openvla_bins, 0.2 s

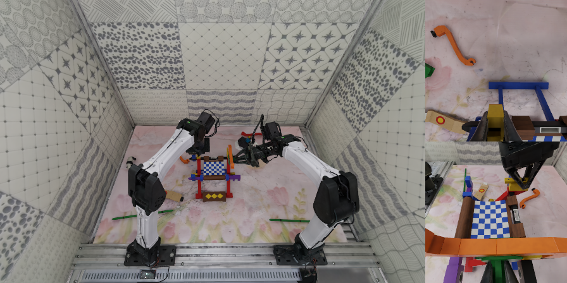R 103 81 804, -87 33 38, -2 -78 62, 14. L -66 43 855, -2 33 94, 100 -2 3, 16. Camera 881, 0 -64 -77

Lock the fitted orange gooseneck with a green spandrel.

128 125 130 128 127 128 0 128 128 128 128 128 128 0
